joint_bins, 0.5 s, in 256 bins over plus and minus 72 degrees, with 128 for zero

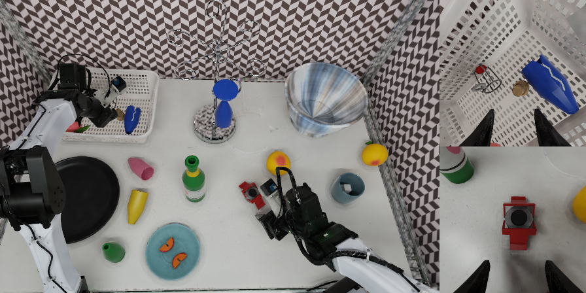R joints 27 64 21 -7 -6 -9, 241 -162 44, 52 38 -76, 61 -79 2, 68. L joints 4 125 103 -35 12 49, 549 314 81, 53 -16 -84, -66 -69 -28, 51. Camera -12 4 851, 49 -4 -87, -2 -100 3

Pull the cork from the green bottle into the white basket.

128 128 128 128 128 128 182 128 127 137 118 128 128 141
